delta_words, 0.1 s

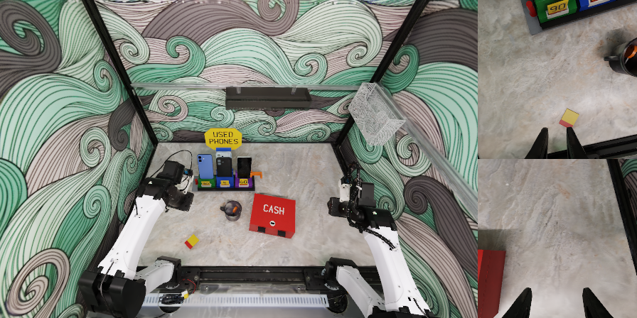R 396 718 353, 8 82 56, 99 0 -14, 49. L -205 699 352, 6 95 31, 97 2 -25, 20. Camera 894, 1 77 64, 100 -1 0

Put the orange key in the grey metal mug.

R right 0 tipaway 0 open 1 L left 1 down 2 away 3 tipaway 1 tipright 1 open 1
